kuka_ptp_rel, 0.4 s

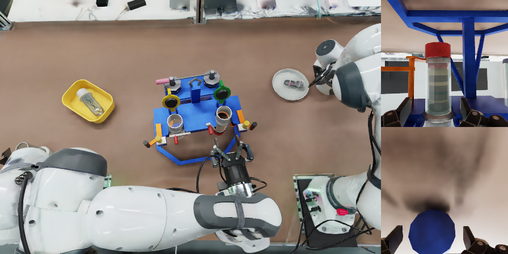R joints 39 43 -48 -124 -35 153 -57, 541 -735 32, 0 -70 -71, 100 -1 1, 84. L joints -94 38 -3 -95 71 85 43, 187 -82 227, 97 16 -20, -16 99 1, 70. Camera -14 30 934, 33 2 -94, 0 -100 -2

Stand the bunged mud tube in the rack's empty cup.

R: GRIP(84.8)
L: PTP_REL {A1 1.95, A2 -0.60, A3 1.92, A4 -2.24, A5 1.56, A6 3.60, A7 -0.55}
L: GRIP(70.3)
